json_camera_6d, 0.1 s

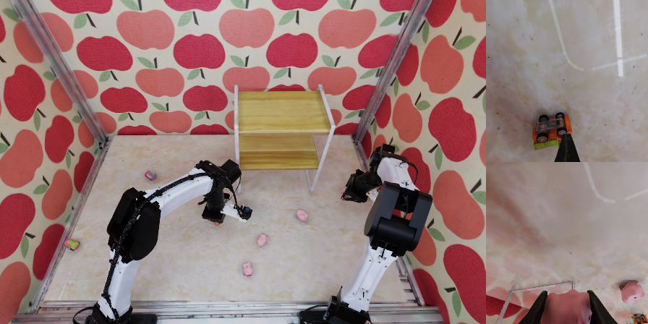R 372 113 959, -27 42 87, -48 72 -50, 39. L -83 195 917, 3 67 74, -25 73 -64, 0. Camera 890, 0 -63 -78
{"right": {"position": [0.372, 0.113, 0.959], "rotation": [0.833, 0.553, -0.006, -0.482, 0.719, -0.501], "gripper": 0.039}, "left": {"position": [-0.083, 0.195, 0.917], "rotation": [0.968, 0.162, -0.189, -0.247, 0.727, -0.640], "gripper": 0.000}}

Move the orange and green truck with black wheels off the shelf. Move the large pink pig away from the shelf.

{"right": {"position": [0.367, 0.132, 0.971], "rotation": [0.810, 0.586, -0.006, -0.490, 0.671, -0.557], "gripper": 0.036}, "left": {"position": [-0.083, 0.195, 0.917], "rotation": [0.968, 0.162, -0.190, -0.247, 0.727, -0.640], "gripper": 0.001}}
